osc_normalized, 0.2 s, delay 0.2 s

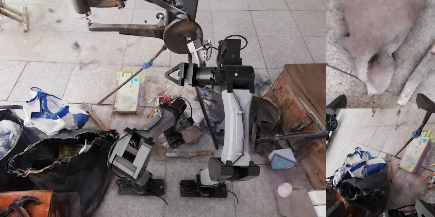R 288 5 419, 37 82 -43, 47 -57 -68, 91. L 207 4 59, -2 -11 -99, -86 -50 8, 88. Camera -154 39 933, 52 1 -86, 3 -100 0

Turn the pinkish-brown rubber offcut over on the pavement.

[-0.019, 0.028, -0.015, 0.020, 0.022, 0.015, -1.00, 0.010, -0.012, -0.024, 0.016, -0.008, -0.038, -0.92]
